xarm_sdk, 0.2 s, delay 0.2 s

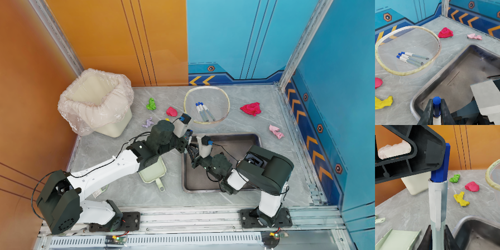R 280 -2 133, 73 69 -5, 64 -70 -30, 14. L 297 -8 214, 61 -64 -48, -72 -69 0, 10. Camera -120 -8 912, 55 1 -84, -2 -100 -2
right.set_servo_cartesian([279.7, -2.3, 132.5, -99.3, -72.1, -37.7])
right.set_gripper_position(130)
left.set_servo_cartesian([297.1, -7.8, 214.4, 179.7, -61.5, -46.1])
left.set_gripper_position(96)

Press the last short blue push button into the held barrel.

right.set_servo_cartesian([280.1, -2.6, 137.5, -95.2, -72.0, -41.6])
right.set_gripper_position(0)
left.set_servo_cartesian([299.4, -9.9, 223.7, 180.2, -62.9, -46.6])
left.set_gripper_position(0)
